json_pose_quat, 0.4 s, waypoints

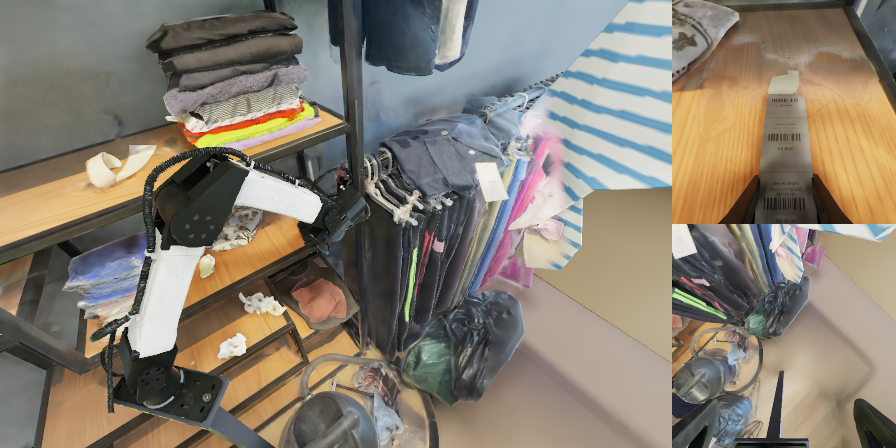R 274 -445 595, 46 0 -89, -1 -100 -1, 94. L 444 245 311, 60 54 -59, 67 -74 0, 34. Camera -85 9 840, 70 21 -68, 21 -97 -9
{"right": {"position": [0.274, -0.445, 0.595], "rotation": [0.002, -0.972, 0.008, -0.236], "gripper": 0.094}, "left": {"position": [0.444, 0.245, 0.311], "rotation": [0.162, -0.832, -0.319, -0.424], "gripper": 0.034}}

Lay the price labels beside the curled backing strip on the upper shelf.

{"right": {"rotation": [0.003, -0.972, 0.007, -0.236]}, "left": {"position": [0.435, 0.234, 0.324], "rotation": [0.164, -0.830, -0.323, -0.423], "gripper": 0.029}}
